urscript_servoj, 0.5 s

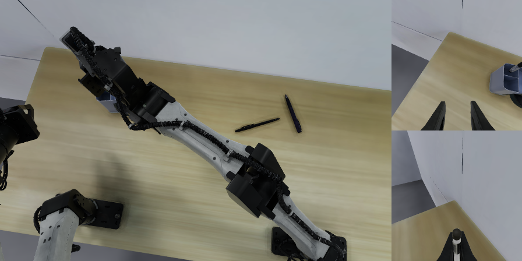R joints 60 149 135 2 0 0, 364 329 215, 48 85 -21, 87 -50 -1, 7. L joints 32 40 45 -46 5 4, 213 424 224, 69 32 -65, 42 -91 0, 31. Camera 100 15 701, 25 4 -97, 14 -99 0
servoj([1.0529, 2.6015, 2.3581, 0.0318, 0.0011, 0.0020]) # right
rq_move(237) # right
servoj([0.5557, 0.7027, 0.7890, -0.7983, 0.0901, 0.0767]) # left
rq_move(172) # left

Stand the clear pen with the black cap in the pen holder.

servoj([1.0527, 2.7388, 2.3693, 0.0884, 0.0013, 0.0004]) # right
rq_move(255) # right
rq_move(170) # left
